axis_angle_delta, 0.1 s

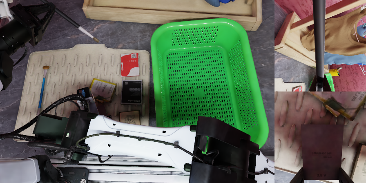R 135 177 35, 27 8 -96, 29 -96 0, 55. L 411 288 210, 80 -57 -19, -7 -40 91, 10. Camera 7 11 705, 34 9 -94, 3 -100 -8

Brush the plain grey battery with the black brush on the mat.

right position: -0.2 -0.3 -1.3; rotation: -0.94 0.33 0.00 1.9; gripper: 4.4
left position: 0.0 0.0 -0.3; rotation: -0.07 0.99 -0.11 0.6; gripper: 0.0
